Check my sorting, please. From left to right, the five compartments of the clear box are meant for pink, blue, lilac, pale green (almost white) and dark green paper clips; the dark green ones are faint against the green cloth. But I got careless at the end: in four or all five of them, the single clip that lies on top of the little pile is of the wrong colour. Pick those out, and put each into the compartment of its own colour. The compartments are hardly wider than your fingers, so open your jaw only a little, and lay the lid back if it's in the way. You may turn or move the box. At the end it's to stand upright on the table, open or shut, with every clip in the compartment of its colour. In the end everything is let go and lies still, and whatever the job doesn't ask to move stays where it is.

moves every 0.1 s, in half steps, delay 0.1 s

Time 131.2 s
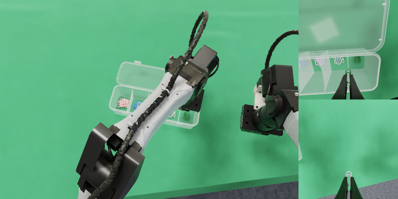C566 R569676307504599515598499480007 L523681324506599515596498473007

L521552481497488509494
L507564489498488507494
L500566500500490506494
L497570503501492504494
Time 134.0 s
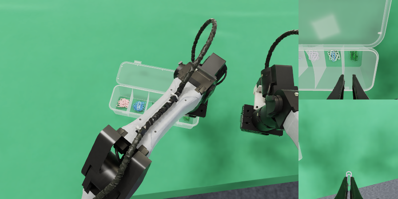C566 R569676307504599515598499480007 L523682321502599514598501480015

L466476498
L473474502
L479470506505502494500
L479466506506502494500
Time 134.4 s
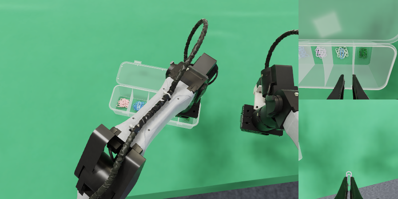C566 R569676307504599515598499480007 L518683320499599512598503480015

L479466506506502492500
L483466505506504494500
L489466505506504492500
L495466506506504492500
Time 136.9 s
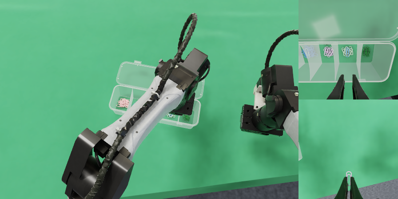C566 R569676307504599515598499480007 L514679321503599515598500479015

L495564518
L499558517
L501550518
L504546520
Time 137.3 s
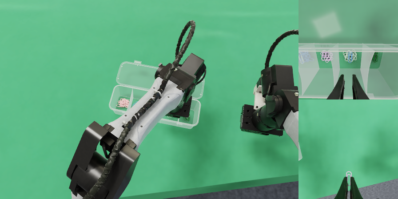C566 R569676307504599515598499480007 L513687322501599512598502479015

L506540519
L505536515504500499500
L504534513
L504532513
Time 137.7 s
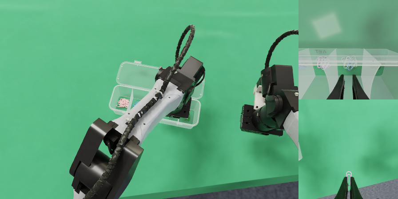C566 R569676307504599515598499480007 L513692323501599513598501479015

L507530515503500497500
L508530512
L505526511
L505522509
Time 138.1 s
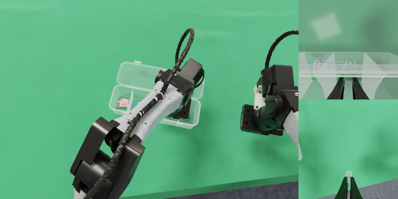C566 R569676307504599515598499480007 L514694324502599514598501479015

L504518507
L502516506
L501516504
L501516504
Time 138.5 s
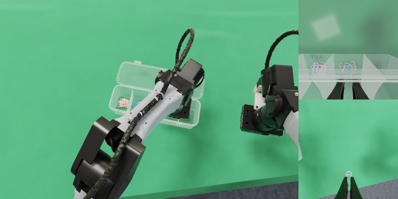C566 R569676307504599515598499480007 L514695324503599515598501479015

L501516504
L501510502
L501504502
hold
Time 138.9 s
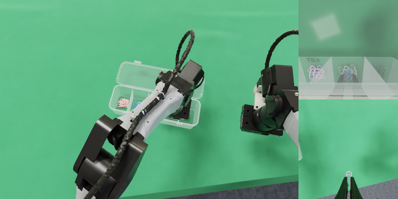C566 R569676307504599515598499480007 L515697324502599514598501479015

hold
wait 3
L500498500502500499485
L500500500502500499485
L498498501502500499494
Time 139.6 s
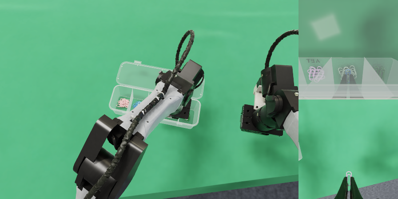C566 R569676307504599515598499480007 L515697325503599514598500479007

L500498500502500499494
L500494500502500499494
L501490502
L501478502
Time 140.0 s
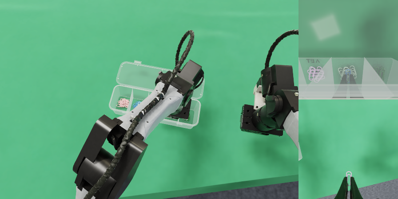C566 R569676307504599515598499480007 L515697325503599514598500479007

L501464504
L504448505504500499494
L504432505
L504418507
L504408507
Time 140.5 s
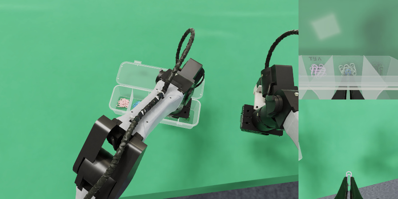C566 R569676307504599515598499480007 L515695325502599514598501479007

L501406502504500499494
L496408495
L495424491
L495442491
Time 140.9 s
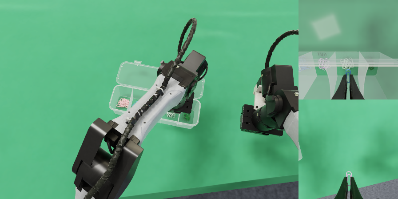C566 R569676307504599515598499480007 L515687325502599514598501479007

L497454497
L500458500
L503458503
L503458503
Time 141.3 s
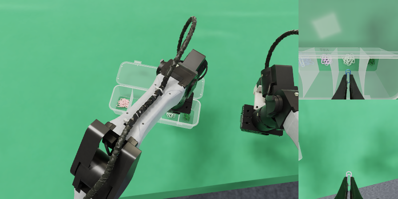C566 R569676307504599515598499480007 L514686324501599512598501479007

L504460505505500496494
L503470503
L501486502
hold
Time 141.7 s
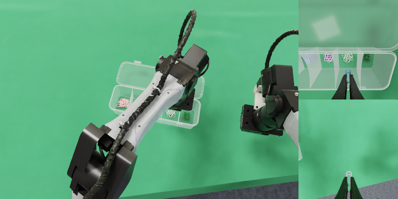C566 R569676307504599515598499480007 L515680325503599515598500479007

L499508498
L500508500
L500508500
L500508500
L500506500
L500506500
L500506500
L500506500
L500506500
R480500504 L478506503
R459500508 L456504505
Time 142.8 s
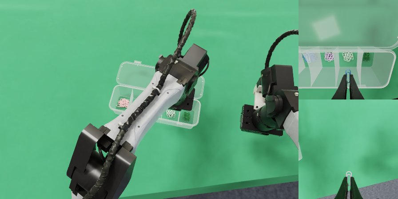C566 R569676307504599515598499479007 L515680325503599515598500479007

R433502514 L429502507
R419502521 L416488511
R418500525 L414472514507502496494
R420498531501508498494 L419468514506504494494
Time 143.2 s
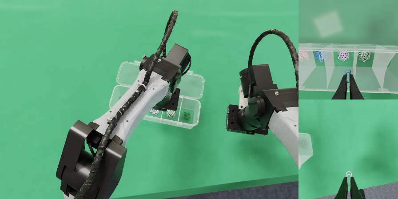C566 R558677308502599514599500484007 L502682325500599512598502481007

R421496530503510497494 L422474513506506494494
R421498530503512497494 L422482511505508494494
R419498529503512497494 L421488508503508497494
R419498529503510497493 L421486508503508497494
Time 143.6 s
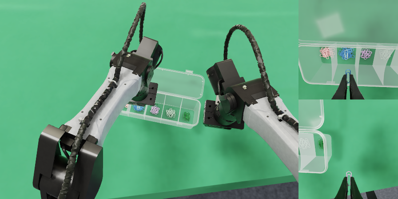C566 R545677311502599514599500484007 L489680328500599513598502482007

R419498529503510497494 L421482509505508494494
R418500527503510497493 L421480509505508494494
R418500527501510498493 L421482509505508494494
R420502525501508496494 L423482509505508496494
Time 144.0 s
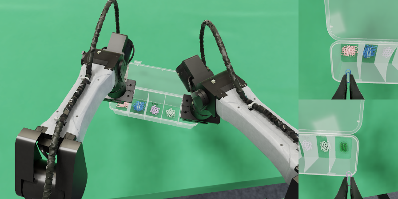C566 R531677315502599515599501483007 L474679329501599513598502482007

R421502522501508496494 L423486507503508497494
R422504518500508494493 L422484505503508497494
R427504514498508494494 L426484506503508495494
R451504511498508492494 L451484503503508495494
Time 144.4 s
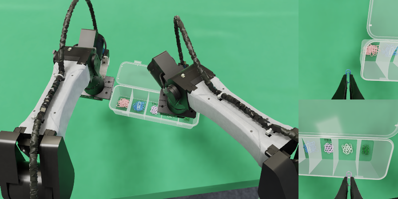C566 R514677319500599516598503482007 L458678332501599513598501482007

R462506507498506492494 L461482502503508495494
R470506505497506490494 L470482503505508494494
R466506506500504492494 L471480507505508494494
R470508505500504492494 L471480507505504494494
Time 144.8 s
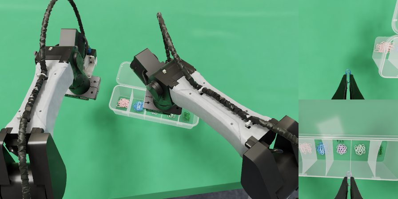C566 R507677321500599516598503481007 L450678332501599513598501481007

R478508503500504492494 L477480507505504496494
R484506503500504492494 L485486505503504495494
R486506502500502492494 L490488503501504496494
R494510506500502492494 L495490504501504496494
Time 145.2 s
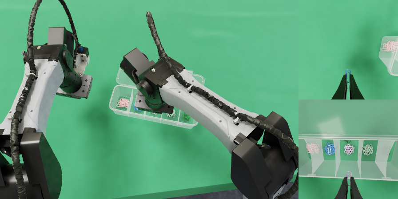C566 R501677322500599516598503480007 L445677332502599514598501480007

R500514508497502490494 L499492504
R505516509497502490494 L504498501
R507516508500502492494 L506498500
R507514508500500492494 L504500501
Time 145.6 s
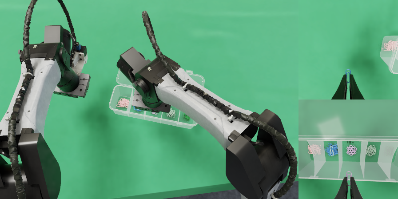C566 R500678323501599516598503480007 L444676333502599515598501480007

R506512506500500492494 L504500501
R506512506500500492494 L505500503
R506510506500500494494
R506508506500500494494
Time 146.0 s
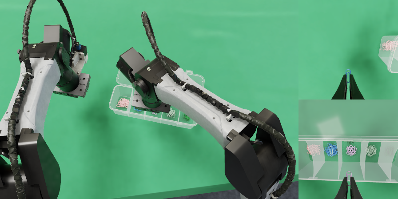C566 R500678323501599515598502480007 L444675333503599515598500479007

R506508506500500494494 L502504499
R506506505500500494494 L499504498
R505504503
R504502501
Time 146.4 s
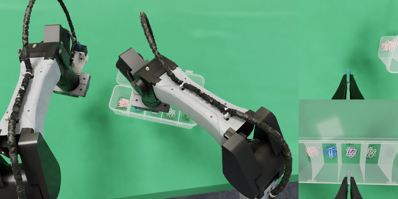C566 R500679324503599516598500480007 L445675333504599514598499479007

hold
hold
hold
hold
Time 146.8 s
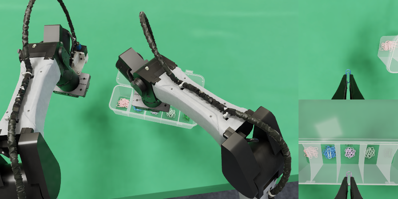C566 R500679324504599516598499480007 L444675333504599514598499479007

hold
R506508513
R514518525498502499494
R512526526
R508528519
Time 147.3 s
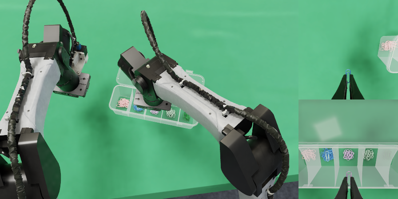C566 R502681326505599514598498479007 L444675333504599514598499479007

R500540506
R496554501501498502494
R497566497
R494568500501498502494
